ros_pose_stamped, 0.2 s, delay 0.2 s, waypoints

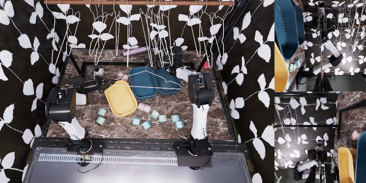R 474 -33 202, 10 99 -6, -3 -5 -100, 15. L 322 162 196, 26 -97 2, 2 2 100, 4. Camera -170 9 961, 49 1 -87, 3 -100 0
right_pose: {position: {x: 0.4741, y: -0.0333, z: 0.2019}, orientation: {x: -0.725, y: 0.043, z: -0.026, w: 0.687}}
right_gripper: {position: 0.0148}
left_pose: {position: {x: 0.3220, y: 0.1621, z: 0.1959}, orientation: {x: 0.694, y: 0.100, z: 0.086, w: 0.707}}
left_gripper: {position: 0.0038}

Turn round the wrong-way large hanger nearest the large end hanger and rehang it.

right_pose: {position: {x: 0.4740, y: -0.0336, z: 0.2024}, orientation: {x: -0.727, y: 0.045, z: -0.031, w: 0.685}}
right_gripper: {position: 0.0000}
left_pose: {position: {x: 0.3225, y: 0.1626, z: 0.1963}, orientation: {x: 0.694, y: 0.100, z: 0.086, w: 0.707}}
left_gripper: {position: 0.0355}
